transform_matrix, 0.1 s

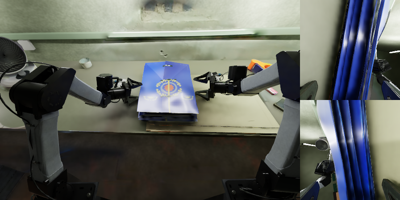R 460 -223 71, 43 85 -29, -12 -27 -96, 92. L 458 90 56, 42 -85 -31, 14 -27 95, 92. Camera -50 10 554, 66 3 -75, -1 -100 -5
right matrix: 0.895 -0.115 0.432 0.460 -0.447 -0.270 0.853 -0.223 0.018 -0.956 -0.293 0.071; gripper: 0.092
left matrix: 0.896 0.144 0.420 0.458 0.444 -0.274 -0.853 0.090 -0.007 0.951 -0.309 0.056; gripper: 0.092

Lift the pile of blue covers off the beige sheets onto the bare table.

right matrix: 0.883 -0.148 0.446 0.462 -0.470 -0.274 0.839 -0.219 -0.002 -0.950 -0.311 0.065
left matrix: 0.877 0.148 0.457 0.471 0.481 -0.268 -0.835 0.086 -0.001 0.952 -0.306 0.060
